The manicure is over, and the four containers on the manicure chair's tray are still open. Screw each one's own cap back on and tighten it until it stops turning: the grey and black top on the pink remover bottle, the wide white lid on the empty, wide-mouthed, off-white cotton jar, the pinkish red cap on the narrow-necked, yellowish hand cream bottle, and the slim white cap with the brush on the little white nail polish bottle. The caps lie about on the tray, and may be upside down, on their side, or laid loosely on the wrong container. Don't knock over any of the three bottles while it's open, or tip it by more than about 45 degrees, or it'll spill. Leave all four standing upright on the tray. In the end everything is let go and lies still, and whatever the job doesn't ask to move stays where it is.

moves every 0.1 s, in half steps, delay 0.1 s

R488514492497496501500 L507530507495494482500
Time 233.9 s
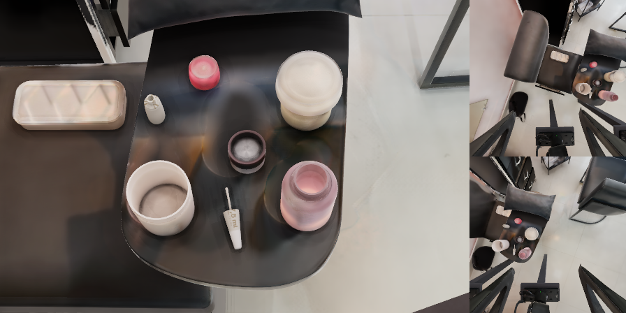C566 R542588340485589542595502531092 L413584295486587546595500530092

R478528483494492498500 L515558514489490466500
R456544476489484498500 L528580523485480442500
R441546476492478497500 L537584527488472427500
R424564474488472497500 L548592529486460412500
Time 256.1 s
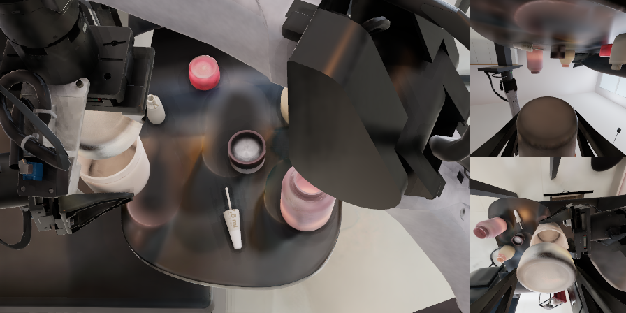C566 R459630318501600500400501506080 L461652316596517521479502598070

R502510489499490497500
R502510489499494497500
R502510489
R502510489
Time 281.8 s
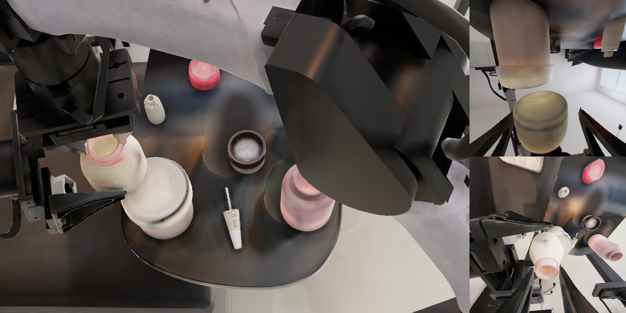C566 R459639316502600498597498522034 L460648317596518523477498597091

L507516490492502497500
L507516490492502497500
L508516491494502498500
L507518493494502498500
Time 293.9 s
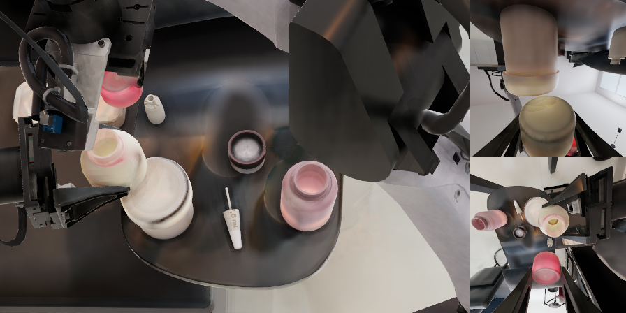C566 R461628324501600500400501508039 L461650316596518521479501598064

R478510443500478500500
R491516466498488499500
R499508480499494497500
R497496486
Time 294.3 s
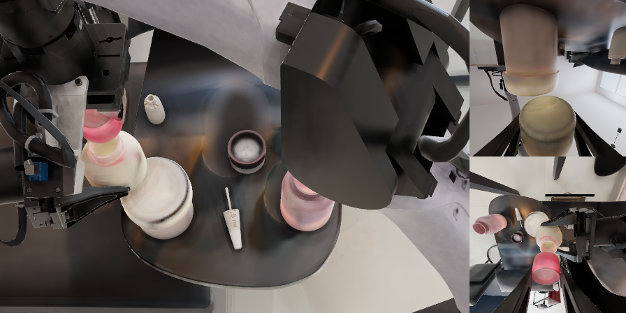C566 R459629318503600500400503500039 L461650316596518521479501598064

R497494486
R496494488
R497494486
R498494489
R502496494
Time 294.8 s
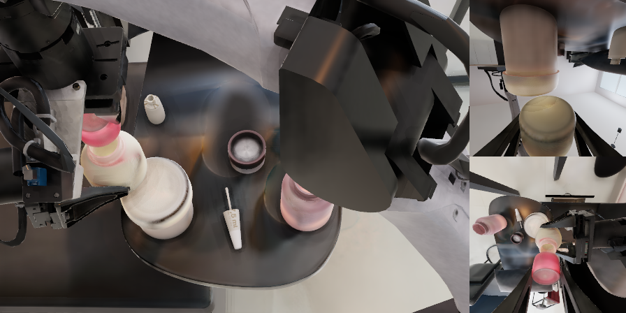C566 R459629317503600500400503499039 L461650316596518521479501598064

R503496499
R502496501
hold
hold
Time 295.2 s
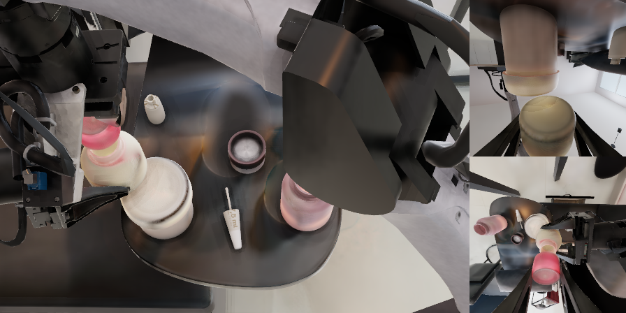C566 R459629316503600500400503499039 L461650316596518521479501598064

hold
R501510498
R503524495498500499500
R503530495
R501534496
R498534496500500500500
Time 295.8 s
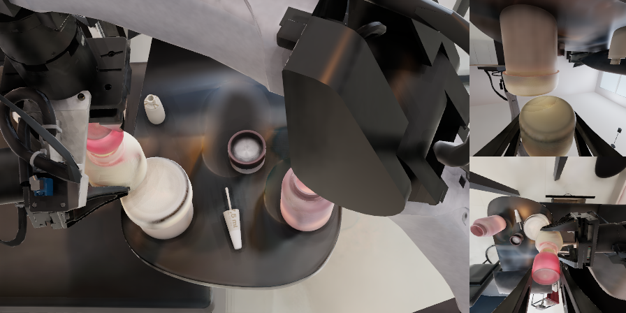C566 R459632316502600500400502499039 L461650316596518521479501598064

R498534496
R500524500
R497512501
R496512502
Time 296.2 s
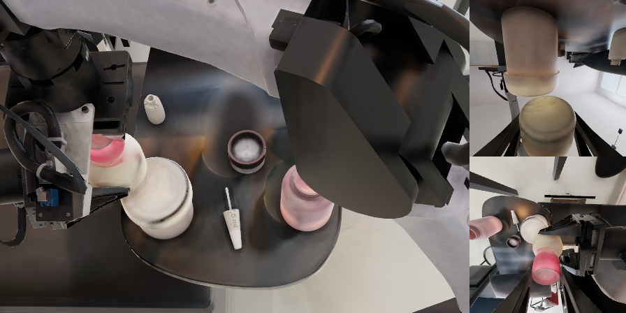C566 R459636316502600500400502498039 L461651316596518520479501598064

R498512503
R497512501
R497512501
R499512502
R497510501
R497510501
R499510502
R499510502
R499510502
R499510502
R499510502
R499510502
R500514500498536499509
R502520501498570499500
R502520501498600499500
R504518501498614499500
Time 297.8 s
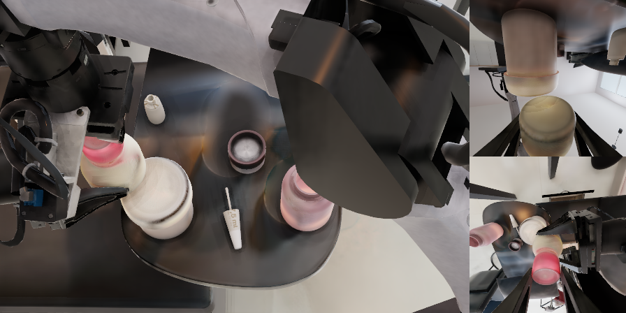C566 R458636316501600500401501516039 L460651316596519520479501598064

R506516502498622499500 L503494502
R505514503498626499500 L502494504
R505512503498628499500 L502492504
R505510503498628499500 L502490504
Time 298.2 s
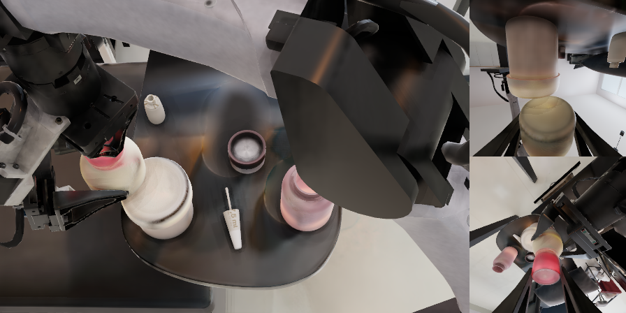C566 R459637316502600500425501566039 L460652315596520520480501598064

R503510502498628499500 L502492504
R503510502498628499500 L502492504
R503510502498628499500 L502494504
R504510501496628499500
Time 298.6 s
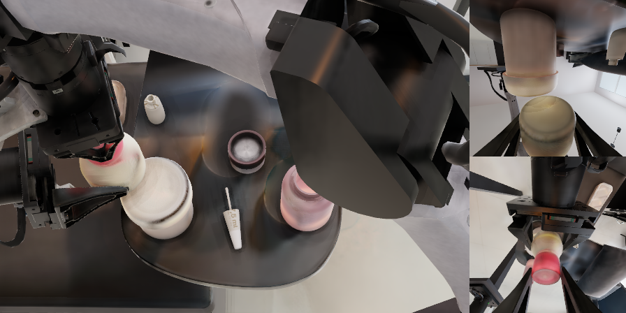C566 R459637316502600502484499599039 L460650317596517522477501597064

R504510498496628499500 L502502497
R505510496494628501500 L502504497
R505508496494628501500 L502504497
R507508497494628501500 L502502497
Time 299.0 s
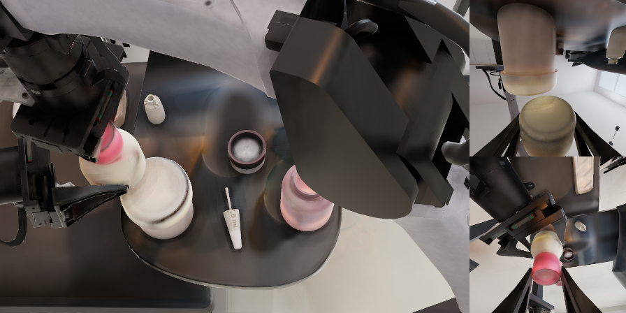C566 R459637316502600501537498593039 L460650316596517522478501597064

R504506498496574499500
R506504499496518499500
R504504498496494499500
R504504498496492499500
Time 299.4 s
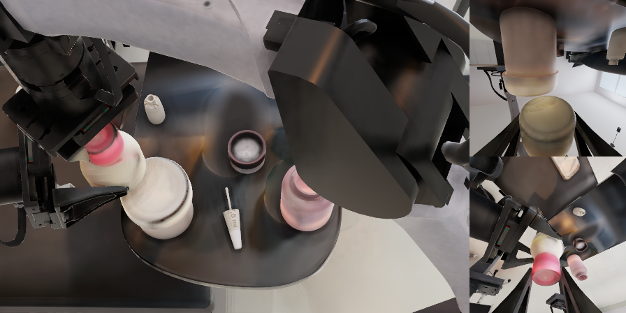C566 R459638316502600501566498575039 L460651316596517521478501598064

R504504498496540499500
R504504498494590501500
R504500498496630502500
R504498498496652502500
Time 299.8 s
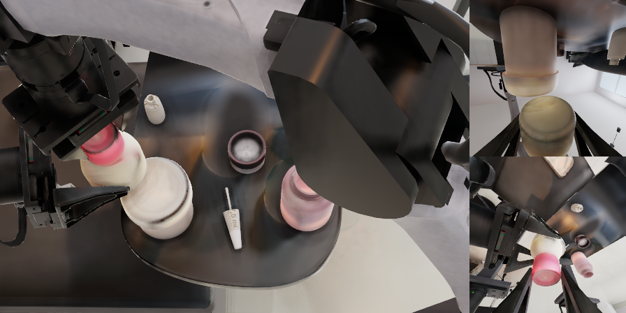C566 R459638316503600501584497554039 L461651316596517521478502598064

R504494498496662502500
R504490498496668502500
R501490498495672504500
R498490496496676507500 L496500502
